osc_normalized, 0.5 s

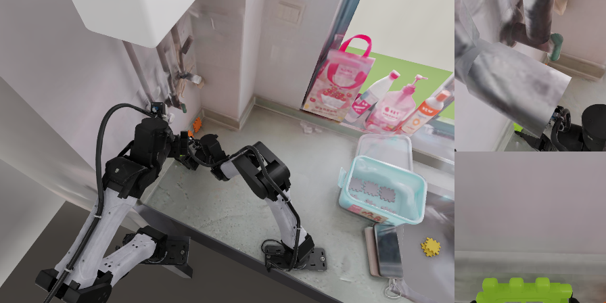R 368 194 34, 37 86 -37, 92 -39 0, 54. L 277 177 302, 84 0 -55, 0 -100 0, 92. Camera -139 -15 928, 50 2 -86, 4 -100 0

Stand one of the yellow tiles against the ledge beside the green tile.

[-0.002, -0.006, -0.010, -0.014, 0.017, -0.003, -0.53, 0.000, 0.000, 0.000, 0.000, 0.000, 0.000, -1.00]
